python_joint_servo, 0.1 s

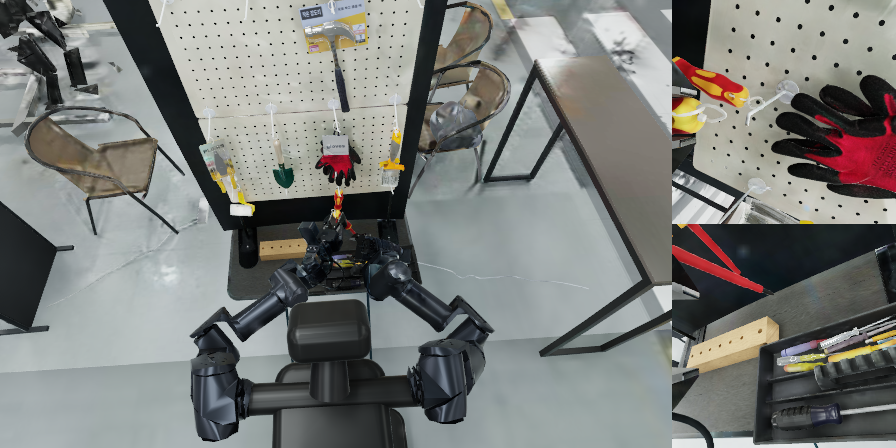R joints -27 -29 41 -114 -154 -54 -56, 516 -91 259, 50 42 -76, -87 26 -42, 51. L joints -32 21 -56 -96 58 -1 33, 580 -47 353, 92 -39 -8, -34 -87 36, 30. Camera -159 -25 1448, 55 -1 -84, -6 -100 -3
right.servo_j([-0.465, -0.507, 0.711, -1.990, -2.682, -0.941, -0.978])
right.gripper.move(0.051)
left.servo_j([-0.560, 0.372, -0.972, -1.676, 1.010, -0.013, 0.584])
left.gripper.move(0.030)

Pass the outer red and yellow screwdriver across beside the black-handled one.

right.servo_j([-0.411, -0.505, 0.610, -2.054, -2.733, -0.914, -0.941])
right.gripper.move(0.052)
left.servo_j([-0.457, 0.365, -0.940, -1.653, 1.042, -0.177, 0.463])
left.gripper.move(0.000)
